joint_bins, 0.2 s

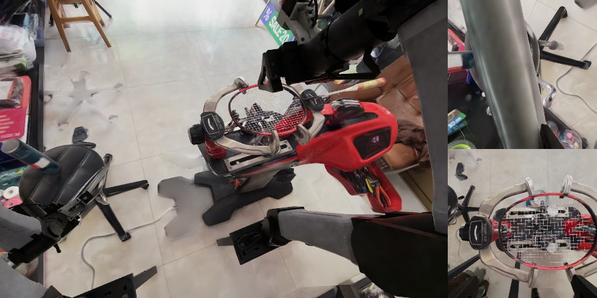R joints -13 78 98 -84 -4 -12, 279 -275 1242, 45 -1 -89, 0 -100 1, 92. L joints 25 155 39 59 8 83, 305 355 721, 53 10 -84, -72 -46 -51, 33. Camera 46 -10 1503, 38 -30 -88, -35 -92 17

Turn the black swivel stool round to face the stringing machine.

128 128 128 128 128 128 255 137 125 136 117 130 141 61
